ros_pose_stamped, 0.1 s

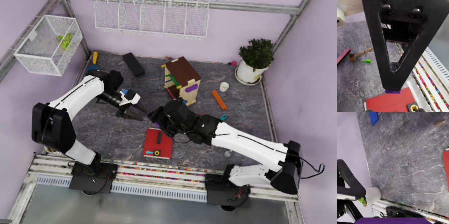R 174 37 231, 38 68 -63, -19 -61 -77, 67. L 191 95 238, -30 -89 -35, -95 31 0, 34. Camera -160 -30 888, 50 3 -87, 10 -100 2
right_pose: {position: {x: 0.1735, y: 0.0372, z: 0.2307}, orientation: {x: -0.887, y: 0.172, z: -0.136, w: 0.408}}
right_gripper: {position: 0.0671}
left_pose: {position: {x: 0.1910, y: 0.0948, z: 0.2378}, orientation: {x: 0.481, y: -0.665, z: 0.333, w: 0.464}}
left_gripper: {position: 0.0343}

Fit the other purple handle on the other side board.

right_gripper: {position: 0.0261}
left_pose: {position: {x: 0.1876, y: 0.0780, z: 0.2347}, orientation: {x: 0.474, y: -0.670, z: 0.339, w: 0.461}}
left_gripper: {position: 0.0336}
